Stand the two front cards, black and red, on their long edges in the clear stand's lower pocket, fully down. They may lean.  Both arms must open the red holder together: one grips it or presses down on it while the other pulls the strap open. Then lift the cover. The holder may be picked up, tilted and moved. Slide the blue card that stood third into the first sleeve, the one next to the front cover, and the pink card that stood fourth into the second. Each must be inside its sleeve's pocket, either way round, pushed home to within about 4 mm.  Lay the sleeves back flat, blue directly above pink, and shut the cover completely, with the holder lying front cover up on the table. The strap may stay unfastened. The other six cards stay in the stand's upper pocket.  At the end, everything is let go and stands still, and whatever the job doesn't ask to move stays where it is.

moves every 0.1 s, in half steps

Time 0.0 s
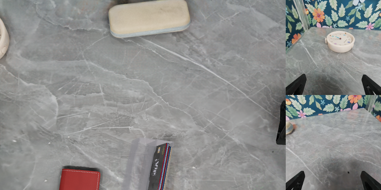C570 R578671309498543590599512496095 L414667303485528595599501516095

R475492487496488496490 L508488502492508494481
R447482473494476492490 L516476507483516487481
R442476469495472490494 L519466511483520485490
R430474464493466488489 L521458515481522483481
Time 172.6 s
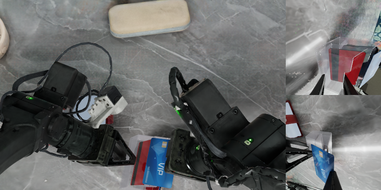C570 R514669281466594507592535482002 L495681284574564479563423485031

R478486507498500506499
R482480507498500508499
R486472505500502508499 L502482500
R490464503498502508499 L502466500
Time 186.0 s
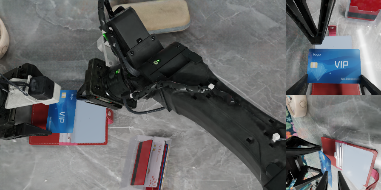C570 R471670313430571501571570495018 L457675306569572496495500400085

R491496522504492538500 L482520499499502516500
R493504518502492536500 L480522497499502518500
R498514508501492526500 L478524497499504520500
R500520502501494518500 L478526499499504522500
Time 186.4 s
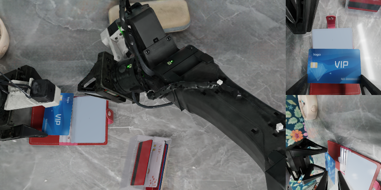C570 R471670316420561501561580498018 L455677305563577496495499400085

R506532496499494510500 L476528499499504522500
R510544493498496506500 L476528499501504522500
R514548493498496504500 L476530499499504522500
R516552495 L476532499499504522500
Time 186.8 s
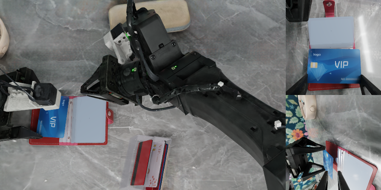C570 R473674316419559501559581498018 L452679305555583495494498400085

R516550495 L482526499499504516500
R514550493 L488522499499504510500
R513550491 L492518500500502506500
R513552489498494502500 L494516500
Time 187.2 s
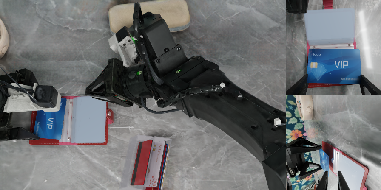C570 R474676316418558502558582498018 L450680305551586495493498400085

R513550489496494500500 L496514500
R515552489496494500500 L498514500
R513552489496496500500 L498514500
R513556487496496500500 L498512500
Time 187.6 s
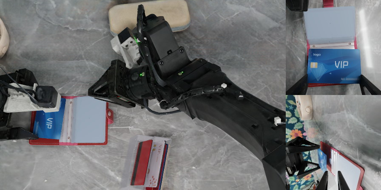C570 R475678316418557502557582499018 L450681305550586495493498400085

R513558485494496500500 L500512498
R513552489494496500500 L500512498
R511548489494496500500 L500510496
R509546488494496498500 L500510496
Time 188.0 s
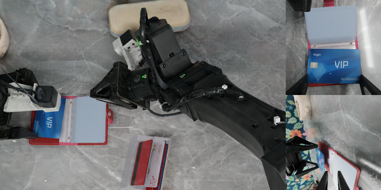C570 R476679316418557502557582499018 L450681306550587496492499400085

R509548486494496498500 L500510496
R509548486494494498500 L500508496
R509548486494494498500 L500504496
R507544488494496498500
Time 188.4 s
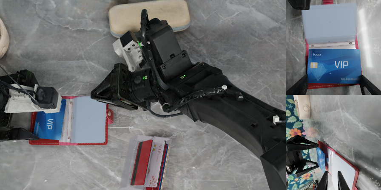C570 R476680316417556501556583500018 L450682305550586494492498400085

R507540490494498498500
R504528492494498498500
R502516496
R502516496496500496500
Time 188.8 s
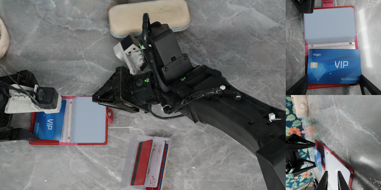C570 R477682315417555499555583500018 L450682305550586494492498400085

R502516496496502494500
R502516496496502494500
R504516496496502494500
R506516498496502494500
R506516498496502494500
R504514498496502494500
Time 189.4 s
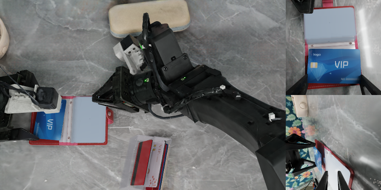C570 R477682315417555499555583500018 L450682305550586494492498400085

R504514498496502494500
R506514498496502496500
R506514498
R506512498
R504512496 L506504502502502500500
R504512496 L510508505504502498500
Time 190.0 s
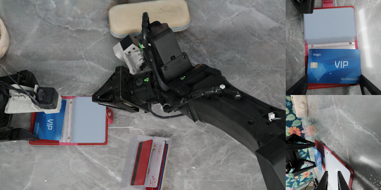C570 R477682315417555499555583500018 L450682305550586494492498400085

R504512496 L510508505
R504512498 L512508509
R506512498 L511506511
R506512498 L513504511
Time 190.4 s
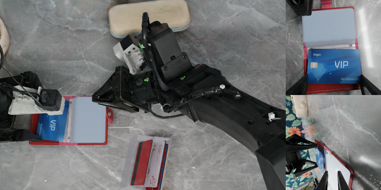C570 R477682315417555499555583500018 L451683305550586494491499400085

R504512496 L514504509
R504512496 L514504509
R504512496 L514504509
R506512498 L512504509
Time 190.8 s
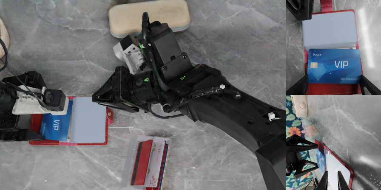C570 R477682315417555499555583500018 L453683305550587494490499400085

R504512496 L508504508
R504512496 L506504508
R504512496 L504504508
R506512498 L504504506
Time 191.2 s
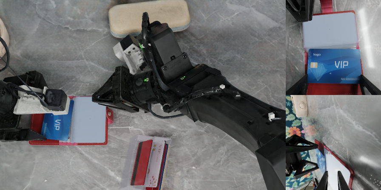C570 R477682315417555499555583500018 L453683305550587495490499400085

R506512498 L504504506
R504512498 L504504506
R504512496 L504504504
R504512496 L502502502
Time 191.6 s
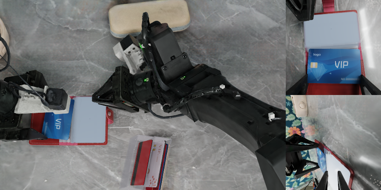C570 R477682315417555499555583500018 L454684306550587495491499400085

R504512496
R504512498 L502498502
R504512498 L502496502
R506512498 L502496502
R506512498
R504512496
R504512496
R504512496
R504512498 L500496502
R504512496 L500496502
